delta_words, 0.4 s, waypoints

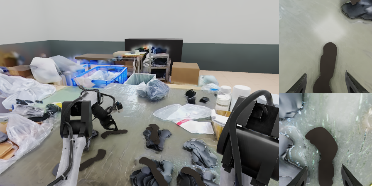R 366 514 442, 2 98 19, 99 1 -15, 55. L -143 510 785, 54 81 24, 39 1 -92, 65. Camera 560, 0 37 93, 100 0 0

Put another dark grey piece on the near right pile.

R down 15 near 6 cw 1 open 1 L left 4 down 20 near 4 tipnear 1 open 1
